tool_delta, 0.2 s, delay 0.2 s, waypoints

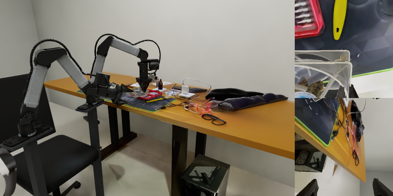R -108 361 1107, 85 31 43, 40 -91 -14, 76. L -22 382 1305, 2 100 1, 66 -1 -75, 8. Camera 486, 0 32 95, 100 0 0

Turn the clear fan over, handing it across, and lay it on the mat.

R571497526477522474501 L494530474501497497492
